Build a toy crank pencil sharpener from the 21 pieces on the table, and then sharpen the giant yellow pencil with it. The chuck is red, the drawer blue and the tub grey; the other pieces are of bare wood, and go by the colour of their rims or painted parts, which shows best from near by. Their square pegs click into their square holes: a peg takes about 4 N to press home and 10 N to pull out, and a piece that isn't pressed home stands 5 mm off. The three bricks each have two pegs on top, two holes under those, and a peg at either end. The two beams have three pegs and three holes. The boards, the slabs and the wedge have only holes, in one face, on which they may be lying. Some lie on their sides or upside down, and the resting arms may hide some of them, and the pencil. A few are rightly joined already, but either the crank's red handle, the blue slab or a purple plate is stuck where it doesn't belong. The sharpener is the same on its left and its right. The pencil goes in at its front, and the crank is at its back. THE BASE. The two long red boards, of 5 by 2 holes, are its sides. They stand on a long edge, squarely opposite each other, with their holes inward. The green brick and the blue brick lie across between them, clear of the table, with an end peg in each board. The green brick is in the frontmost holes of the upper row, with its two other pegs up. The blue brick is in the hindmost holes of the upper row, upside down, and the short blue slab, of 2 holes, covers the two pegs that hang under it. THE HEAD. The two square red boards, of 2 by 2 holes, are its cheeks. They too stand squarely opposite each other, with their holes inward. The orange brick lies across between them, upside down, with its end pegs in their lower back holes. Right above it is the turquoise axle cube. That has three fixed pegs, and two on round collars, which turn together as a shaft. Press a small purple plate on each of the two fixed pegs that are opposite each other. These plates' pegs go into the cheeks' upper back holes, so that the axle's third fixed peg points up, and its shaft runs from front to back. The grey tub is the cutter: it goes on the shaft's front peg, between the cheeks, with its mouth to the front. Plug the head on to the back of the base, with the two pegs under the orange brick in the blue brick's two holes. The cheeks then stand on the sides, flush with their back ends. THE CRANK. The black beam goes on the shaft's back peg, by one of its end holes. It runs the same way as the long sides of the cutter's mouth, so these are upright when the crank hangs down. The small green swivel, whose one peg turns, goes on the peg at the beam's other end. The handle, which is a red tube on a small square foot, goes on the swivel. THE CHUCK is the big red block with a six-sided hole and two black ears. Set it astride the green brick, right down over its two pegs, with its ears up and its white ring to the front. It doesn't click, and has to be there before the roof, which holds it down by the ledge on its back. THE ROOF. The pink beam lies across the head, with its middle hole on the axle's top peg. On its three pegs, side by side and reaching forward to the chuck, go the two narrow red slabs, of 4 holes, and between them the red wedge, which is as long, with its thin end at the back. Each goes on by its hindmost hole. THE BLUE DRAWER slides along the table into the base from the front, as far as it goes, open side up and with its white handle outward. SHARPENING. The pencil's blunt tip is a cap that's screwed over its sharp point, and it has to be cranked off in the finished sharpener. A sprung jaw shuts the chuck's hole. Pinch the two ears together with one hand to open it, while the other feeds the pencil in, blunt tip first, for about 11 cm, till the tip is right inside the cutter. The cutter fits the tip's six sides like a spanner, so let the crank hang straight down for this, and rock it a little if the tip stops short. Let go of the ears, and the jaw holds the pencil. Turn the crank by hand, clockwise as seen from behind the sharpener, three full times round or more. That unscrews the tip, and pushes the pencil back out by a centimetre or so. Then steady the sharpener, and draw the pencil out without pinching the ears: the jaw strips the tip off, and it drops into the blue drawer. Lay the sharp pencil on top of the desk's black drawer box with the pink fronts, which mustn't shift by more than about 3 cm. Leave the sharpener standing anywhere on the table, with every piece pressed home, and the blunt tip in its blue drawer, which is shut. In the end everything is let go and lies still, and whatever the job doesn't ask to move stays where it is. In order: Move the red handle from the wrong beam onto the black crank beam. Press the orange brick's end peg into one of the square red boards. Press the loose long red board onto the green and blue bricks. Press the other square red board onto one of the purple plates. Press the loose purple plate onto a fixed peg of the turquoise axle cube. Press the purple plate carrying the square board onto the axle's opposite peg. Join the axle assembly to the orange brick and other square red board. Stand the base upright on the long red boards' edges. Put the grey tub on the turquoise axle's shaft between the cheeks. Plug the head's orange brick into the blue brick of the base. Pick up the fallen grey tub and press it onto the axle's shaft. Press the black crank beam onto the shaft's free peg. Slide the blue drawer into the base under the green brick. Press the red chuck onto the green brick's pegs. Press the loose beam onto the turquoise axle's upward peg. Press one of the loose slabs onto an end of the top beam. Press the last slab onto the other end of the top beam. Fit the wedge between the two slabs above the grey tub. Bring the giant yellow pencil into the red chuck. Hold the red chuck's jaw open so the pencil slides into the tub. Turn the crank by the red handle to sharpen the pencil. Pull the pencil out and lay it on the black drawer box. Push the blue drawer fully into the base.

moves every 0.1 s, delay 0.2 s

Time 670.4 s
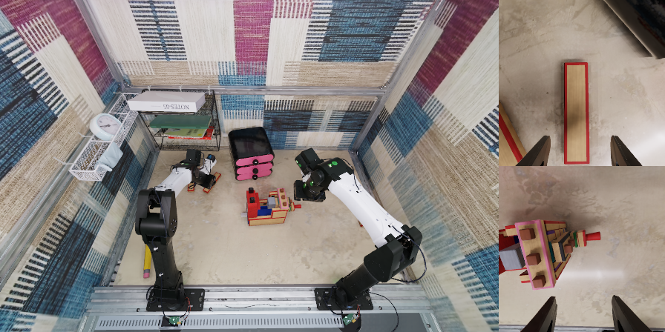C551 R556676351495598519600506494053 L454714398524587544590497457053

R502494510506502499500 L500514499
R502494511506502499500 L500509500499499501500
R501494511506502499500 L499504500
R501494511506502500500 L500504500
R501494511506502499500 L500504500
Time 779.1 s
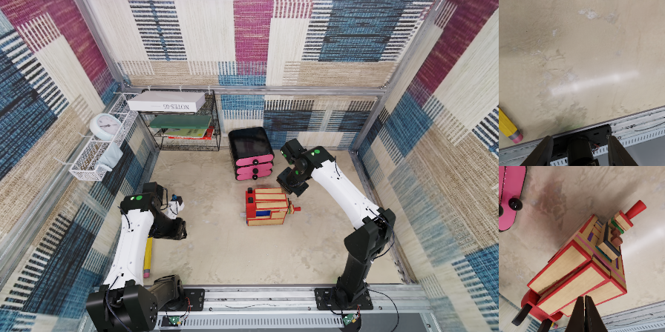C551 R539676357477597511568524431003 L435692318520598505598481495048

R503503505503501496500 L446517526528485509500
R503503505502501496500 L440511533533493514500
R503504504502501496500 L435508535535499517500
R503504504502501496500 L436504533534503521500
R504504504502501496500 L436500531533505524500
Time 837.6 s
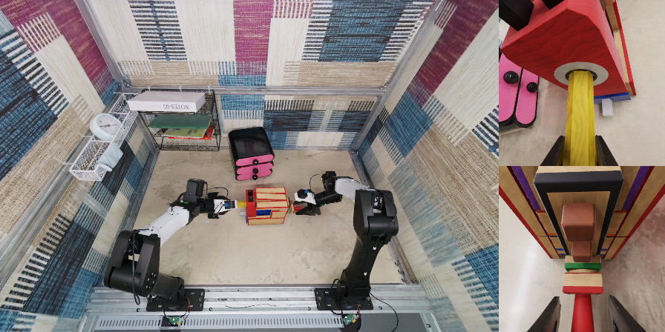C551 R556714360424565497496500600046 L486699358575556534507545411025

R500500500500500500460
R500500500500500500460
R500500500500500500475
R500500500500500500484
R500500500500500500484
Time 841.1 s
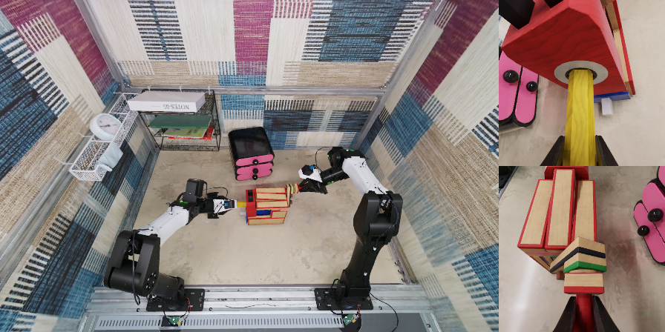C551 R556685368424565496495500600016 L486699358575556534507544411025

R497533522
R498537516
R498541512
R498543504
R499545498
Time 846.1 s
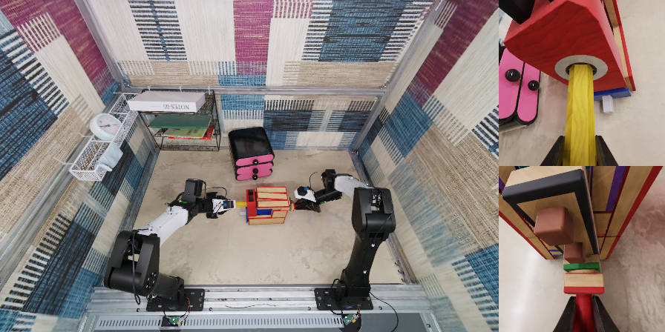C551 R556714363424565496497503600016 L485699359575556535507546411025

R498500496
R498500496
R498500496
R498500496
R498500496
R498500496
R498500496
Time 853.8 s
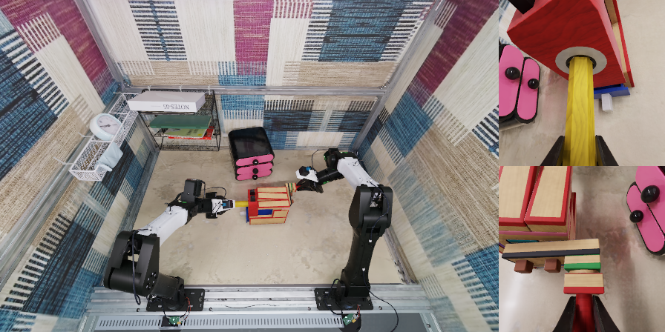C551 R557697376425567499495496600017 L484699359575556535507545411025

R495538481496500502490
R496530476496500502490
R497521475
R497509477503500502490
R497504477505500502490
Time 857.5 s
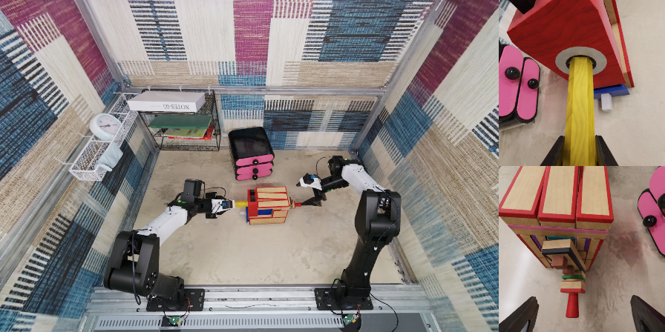C551 R558695367423564499493494600088 L484699359575556535507545411025

R454458486492504478500
R454469486493508478500
R454477487495511479500
R459503488495514481500
R464525491497516482500
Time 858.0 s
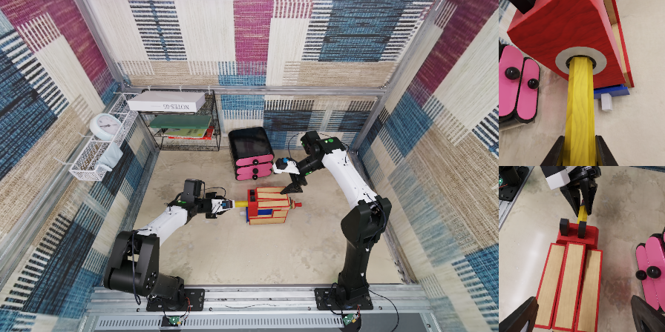C551 R528666362431572492482495598088 L484699359575556535507545411025

R477539501499516485500
R487534512504515489500
R496520522509513494500
R500512526511511496500
R505505526511510497500
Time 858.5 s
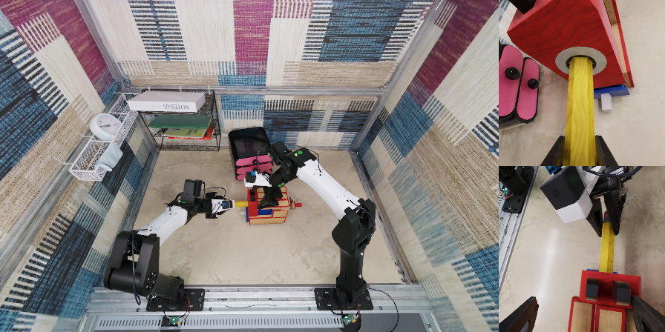C551 R509675351441579484486510599088 L484699359575556535507545411025

R508500523510508496500
R510497520510507496500
R512497519509506496500
R512497518509506496500
R513497518508506495500
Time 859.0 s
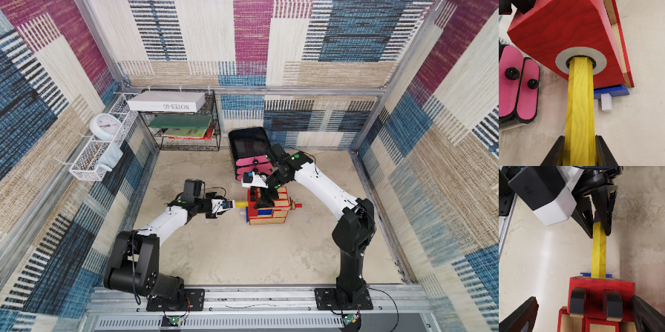C551 R507678354440579488491508599088 L484699359575556535507545411025

R513498517508506495500
R513498517508506495500
R513497517508506495500
R513497517508506495500
R513497517508506495500
R513498517508506495500
R513497517508506495500
R512497516507505496500
R512497515507505496500
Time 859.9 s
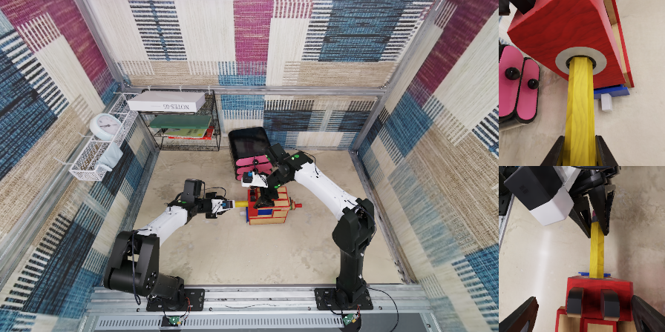C551 R507678354441580490491506599088 L484699359575556535507545411025

R511497515507505497500
R511497515507505497500
R511498515507505497500
R511499514506505496500
R512500514506505496500
R512501514505505496500
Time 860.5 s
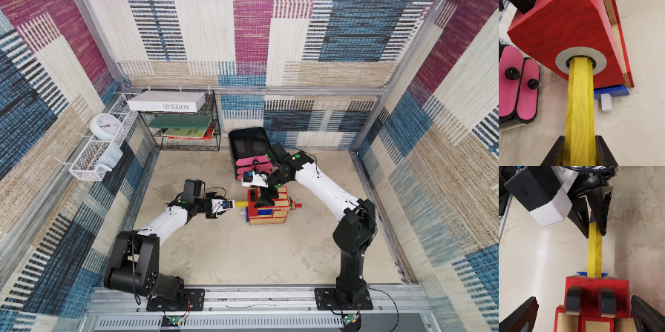C551 R507677355440580491492505600088 L484699359575556535507545411025

R512501513505505496500
R511501513505505496500
R512501514505505496500
R512501514505505496500
R512501513505504496500
R512501513505504496500
R511501513505504496500
R512501514505505496500
R512501514505505496500
R512501514505505496500
R511501513505504496500
R511501513505504496500
R512501513505504496500
R512501514505505496500
R511501513505505496500
R512501514505505496500
R512501514505504496500
R512501513505504496500
R511501513505504496500
R511501513505505496500
R512501514505505496500
R512501514505504496500
R511501513505504496500
R511500513506504496500
R512501513505505496500
R512501514505505496500
R511501513505504496500
R511501513505504496500
R512501514505504496500
R512500514506504496500
R509504514506505496500
R506507514506505496500
R504509515507505497500
R502510515507505497500
R503507514507504497500
R505503515507504497500
R507502514506504496500
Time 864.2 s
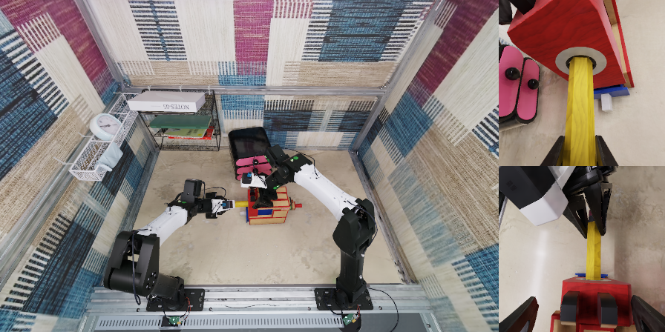C551 R506680355440580492492504600088 L484699359575556535507545411025

R508502514506505496500
R509502513505505496500
R509502513505504496500
R509502513505504496500
R509502513505504496500
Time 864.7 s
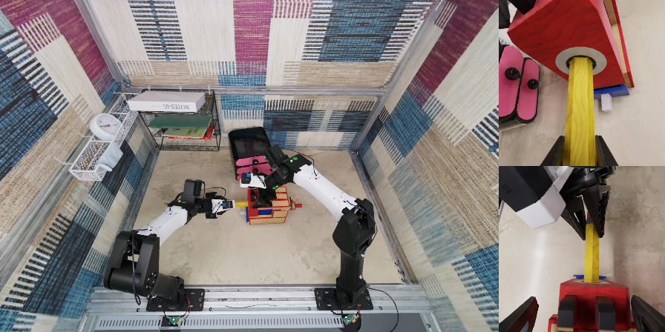C551 R505680355440580493493503600088 L484699359575556535507545411025

R509502513505504496500
R509502513505504496500
R509502513505504496500
R508502512505504497500
R506500509504503498500
R504499506503502499500
R504499504
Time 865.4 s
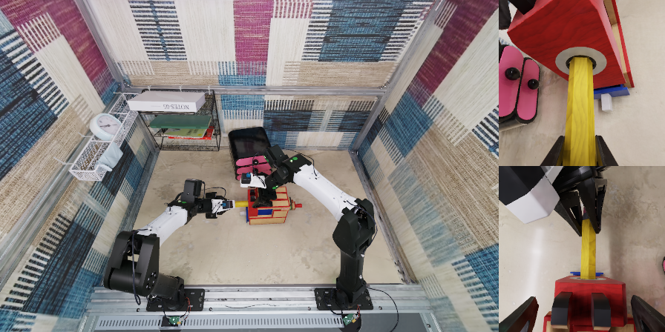C551 R506681357442581496494501600088 L484699359575556535507545411025

R503499504
R503499503
R503498503
R503498503
R503498503
R503499503
R503498503
R503498502
R503498502
R503498502
R503499502
R503499502
R502499502
R502500502
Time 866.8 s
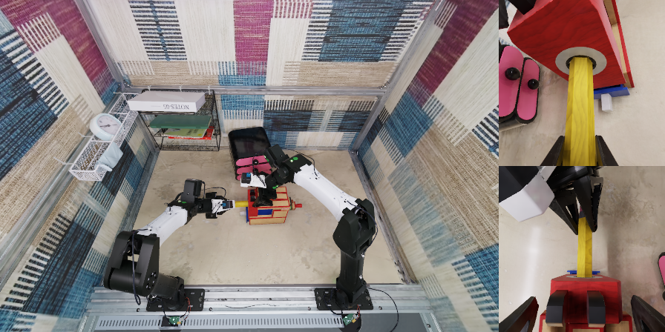C551 R506681357443582498495499600088 L484699359575556535507545411025

R502500502
R502500502
R502500502
R502500502
R502500501
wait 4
R500503501
R499505503
R495509502
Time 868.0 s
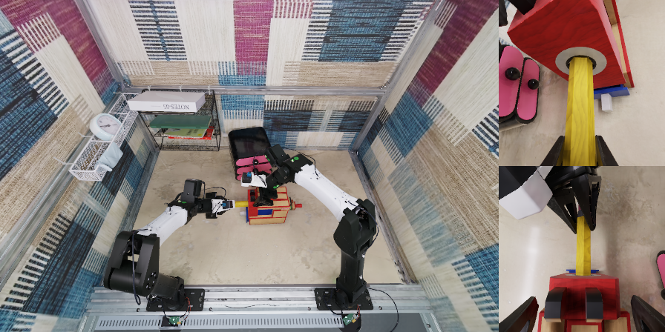C551 R507680358443582498495499600088 L484699359575556535507545411025

R492513502
R490516501
R489516501
R488515500
R488515499
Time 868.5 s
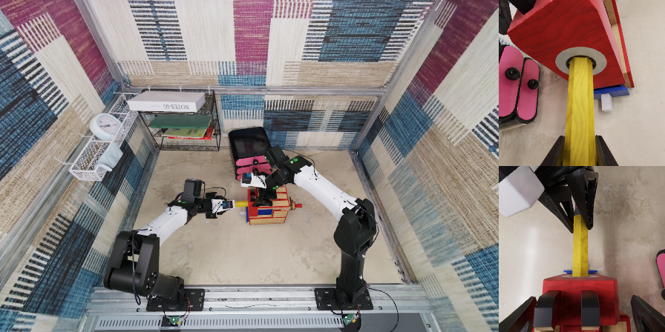C551 R507683359442582500497498600088 L484699359575556535507545411025

R490514498
R492513498498499498500
R494513498497499498500
R494513498497499498500
R494513498497498498500
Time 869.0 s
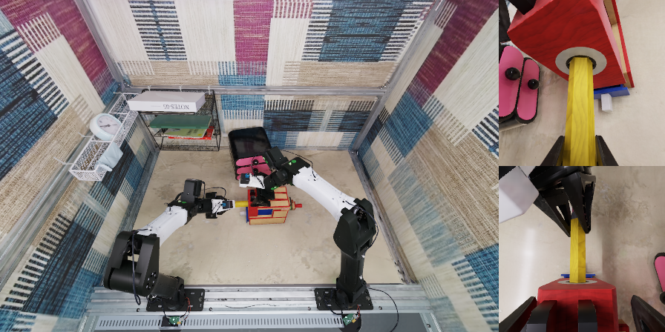C551 R505683359441581501497497600088 L484699359575556535507545411025

R494513498497498498500
R494513498497498498500
R494513498497498498500
R494513498497498498500
R495511498498499499500
R497505498
R499499499
hold
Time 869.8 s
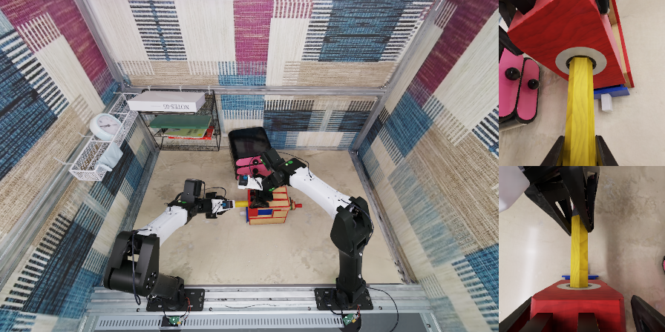C551 R504687359443582499497499600088 L484699359575556535507545411025

hold
R499499499500499500460
R499499500500499500460
R499499503502500501460
R499499503502500500460
R499499503502500500460
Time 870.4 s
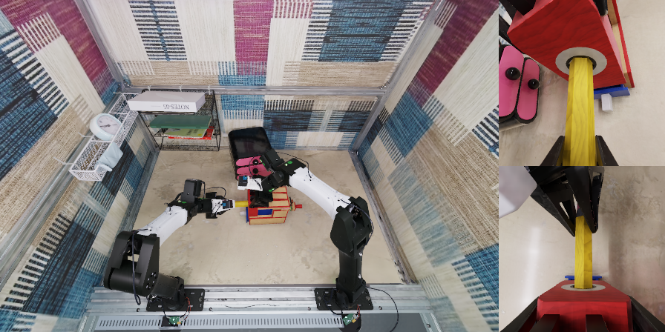C551 R504687358443582497496501600076 L484699359575556535507545411025

R499499503
R499499503
R499499503
R499499503
R500499503
R499499503
R499499503
R500499503
R500499503
R500499503
R500499503
R500499503
R500499503
R500499501501500500490 L495500500
R500500499500500500490 L490500499
L485500498
L482500497
L480500496
L480500496
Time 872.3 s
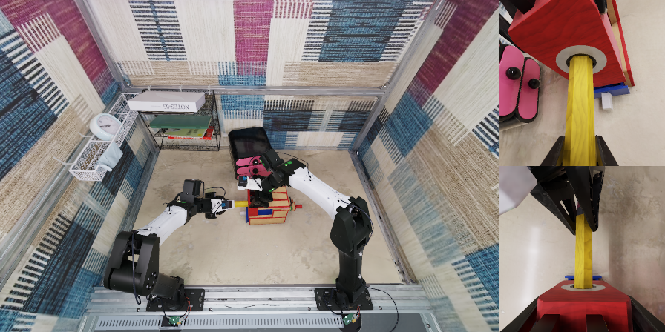C551 R504687358443582497496501600076 L483699359575556535507545411025

L479500496
L479499496
L479499496
L480499496
L480499496
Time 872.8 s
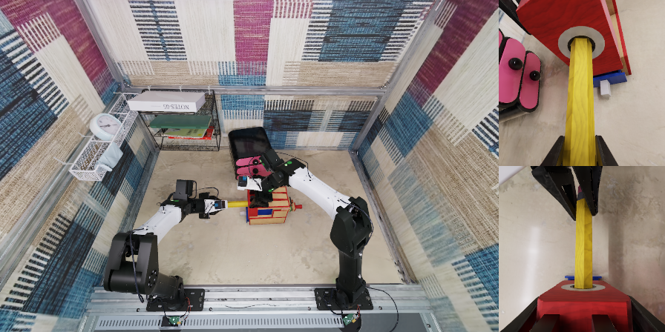C551 R503687358443582497496500600076 L477699358576556534507545411025

L480498496
L480498496
L481498496
L472499496
L466499494
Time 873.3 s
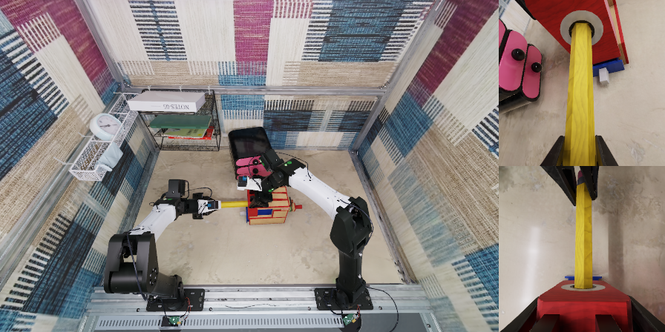C551 R503687358443582497496500600076 L470699358575557535508545411025

L462498496
L461498499
L471499498
L477499498
L485500499
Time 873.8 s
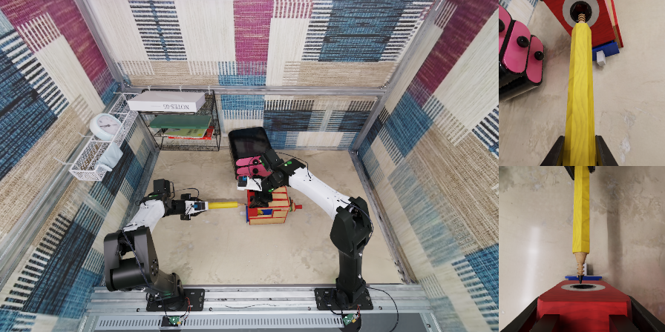C551 R503687358443582497496500600076 L459698357576556534507544411025

L489499501
L491500502
L491500504
L490500505
L490500505500497500490
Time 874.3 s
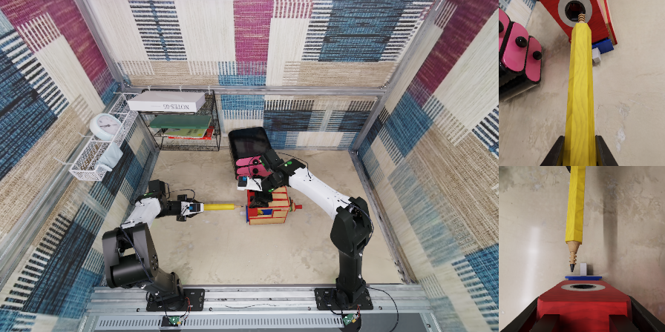C551 R503687358443582497496500600076 L456698355577556532504545411025

L490500506500497500490
L490499506500496500490
L490499506500496500490
L490499505500496501490
L490500505500496501490
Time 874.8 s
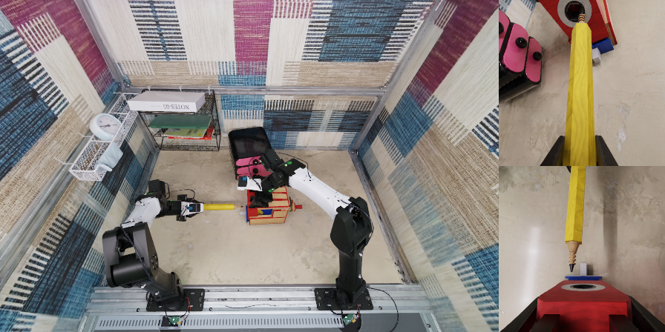C551 R503687358443582497496500600076 L456698355577556532504545411025

L490500505500496500490
L490500505500496500490
R500500500500500500514 L485492505500496501490
R500500500500500500514 L480484506499496501490
R500500500500500500513 L478469513498495501490
L479459518496495501490
R501499499 L485448521492494502490
R501499499 L488441521488492502490
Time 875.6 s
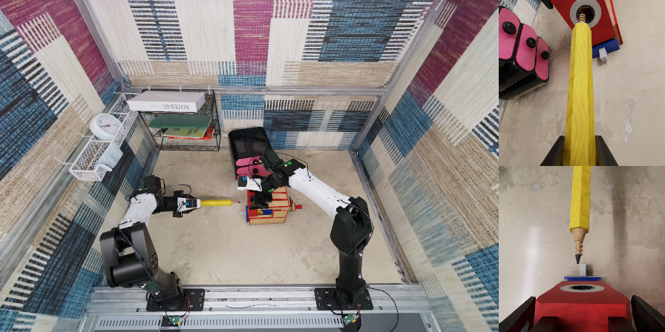C551 R503687358443582498496500600088 L453691358576556533504547412025

R507491499 L494442519482489503490
R513484500 L499448517478486505490
R524476501498504498500 L507468526471478506490
R534468505498509497500 L510483537468470508490
R552465505497520494500 L515503552468461507490
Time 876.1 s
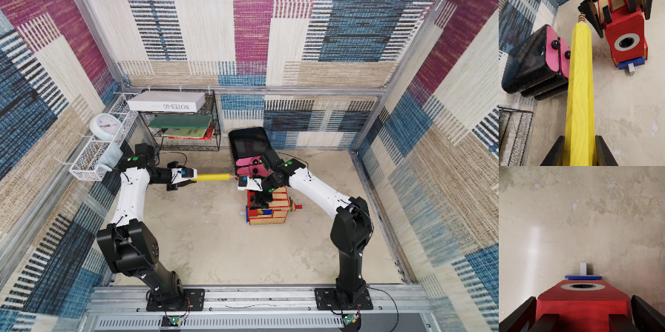C551 R504686358443582497496501600088 L453663370573559535507543410025

R564466505495530492500 L516514564471454507490
R575470501494540490500 L520519570477448504490
R581479498491547489500 L522515576485445502490
R583487494490552489500 L527509576492443496490
R583491493491555489500 L531501577499442492490
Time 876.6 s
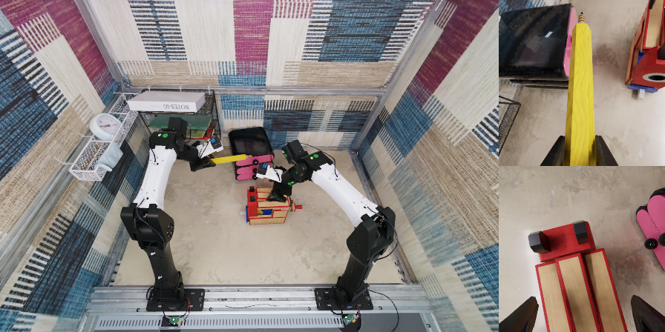C551 R526674360450586511527503596088 L471662388557576533535514407025

R584494488492557491500 L531497570504444488490
R584494485494558492500 L531494565507447485490
R582496480496558494500 L521495554509454485490
R578496477498557495500 L513495549511460486490
R564498478500548496500 L499500542511468489490
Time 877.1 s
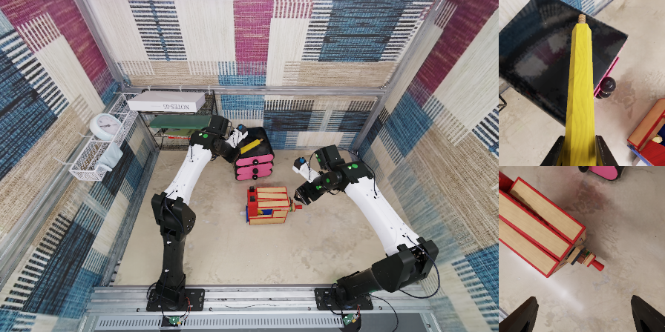C551 R558670355474592530582504558088 L492668403541577549576500435025

R551498482501540497500 L491506536510476493490
R536499488501530497500 L484506531510481496490
R528500491500524498500 L483498527512485497490
R519501495500516498500 L480493522510487499490
R513501497500510498500 L478490518508488500490
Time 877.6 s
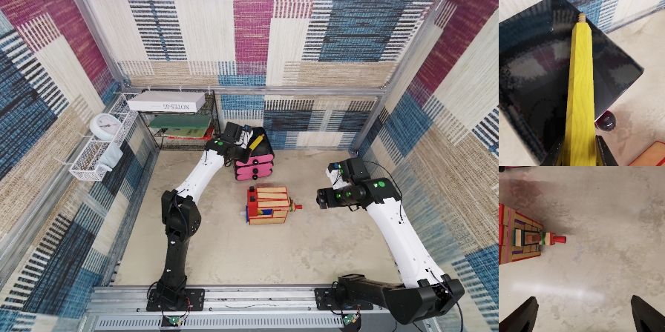C551 R579669346495592538600501510088 L500675409538572558588492453025

R508500498500506498500 L478489518507488501490
R506499499501504498500 L479489517507489501490
R506498499501503498500 L479489517507489501490
R505498499 L479489517507489501490
R504498500 L479489517507489501490
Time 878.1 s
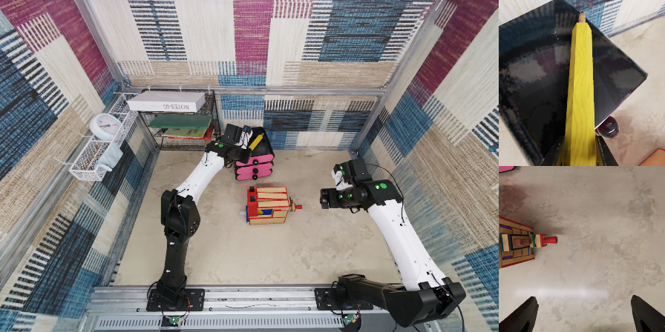C551 R581669345499593538600501500088 L500676409538571560588491454025

R504498500 L479489517507490502490
R504498500 L479489517507490502490
R504498500 L479489517507490502490
R504498500 L480489517507490502490
R503498500 L480489516507490502490
R503498499 L482489515507491501490
R502499500 L483489515507491500490
L484489514507492500490
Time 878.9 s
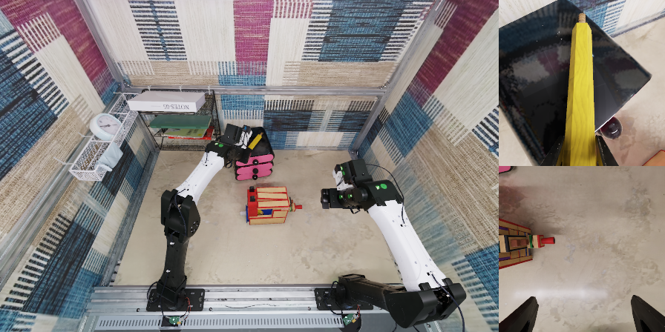C551 R582669344501592538600500499088 L499676410537571561589492455025

L484489513506492500490
L483488512506492501490
L483488512506492501490
L483488512506492501490
L483488512506492501490
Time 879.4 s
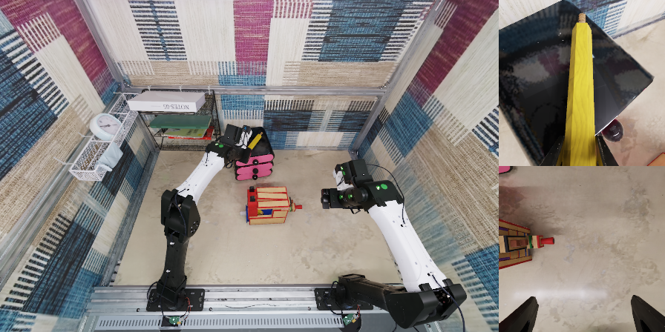C551 R582669344501592539600499499088 L499676411536570561589493456025

L483488512506492501490
L483488512506492501490
L485488511505493500490
L489488508505495500490
L496488505504498499490
L500488502504499499490
L502488502503500498490
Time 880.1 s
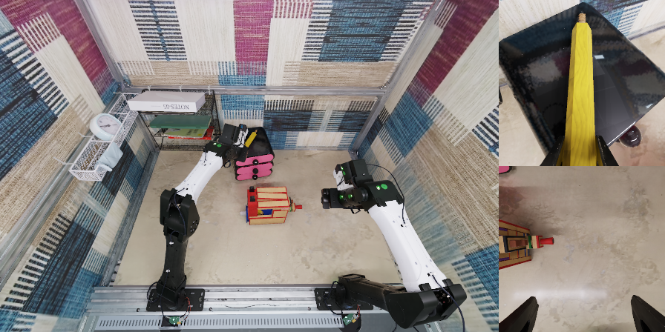C551 R583669344501592539600499498088 L495676413531570565592495462025

L502488501503500498490
L502488501503501498490
L502488501503501498490
L502488501503501499490
L502488501503501499490
L502488501503501498490
L502488501503501499490
L502488501503501499490
L502488501503501498490
L502488501503501499490
L502489501503501499490
L502488501503501498490
L502489501503501499490
L503489501503501499490
L502488501503501498490
L502488501503501499490
L502488501503501499490
L502488501503501499490
L502488501503501499490
L502488501503501498490
L502489501503501499490
L502489501503501499490
L502490502503501499490
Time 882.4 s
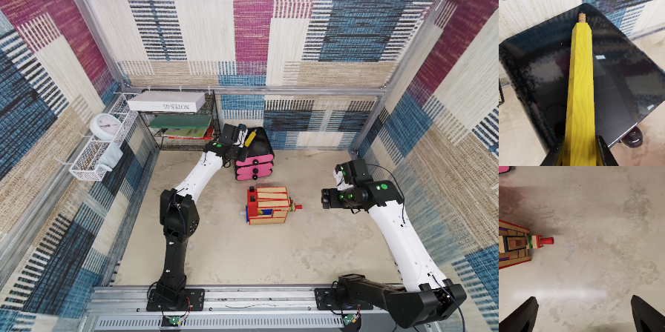C551 R583669344501592539600499498089 L494676413530569565592495462025

L502490502503501499490
L502490502503501499490
L502490502503501499490
L502490501503501499490
L502490501503501499490
L502491501503500499490
L502492501
L502494501
L502496501
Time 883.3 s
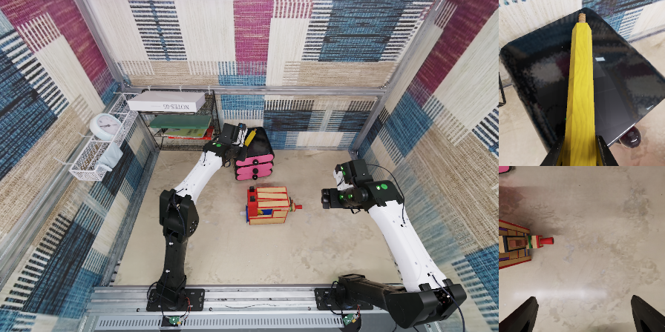C551 R583669344501592539600499498089 L494675413531568566592495462025

L502496501
L502499501
L502502501
L502504501
L502508500
L502509500501501499490
L502509500
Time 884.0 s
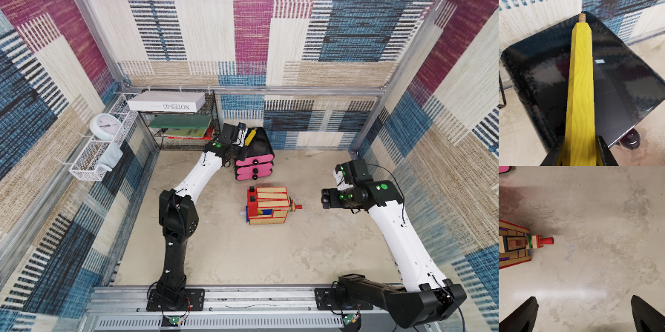C551 R583669344501592539600499498089 L495675414531567567592495462025

L502507501
L502505502
L501504501
L501504500
L501503500
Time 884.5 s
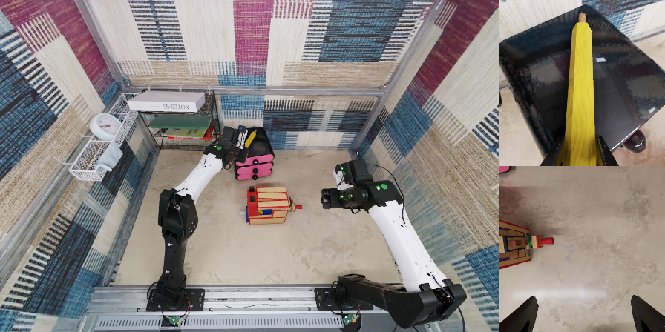C551 R583669344501592539600499498089 L495678414531567568592495462025

L500503499
L500503499
L500503499
L500503499
L500503499
L500503499
L500502499
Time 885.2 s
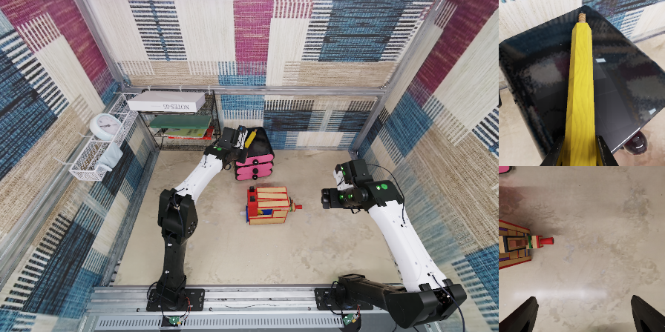C551 R583669344501592539600499498089 L495678414531566568592495462025

L500502499
hold
L500502500
L500502499499501500521
L500502499499501500521
L500502499499501500519
L501502499
